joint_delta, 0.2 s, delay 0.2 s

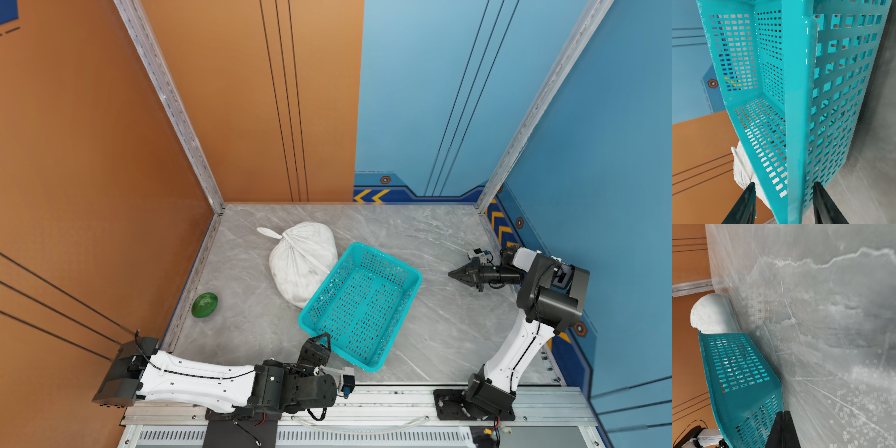R joints -27 120 77 -59 -59 -6, 367 -332 59, 31 81 -50, -30 -41 -86, 0. L joints -92 53 25 -26 -53 45, 126 93 114, 79 -38 -49, -41 27 -87, 40. Camera -115 63 880, 65 0 -76, 0 -100 0

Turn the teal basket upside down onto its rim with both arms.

R500500500501500500500 L504501489516521504498
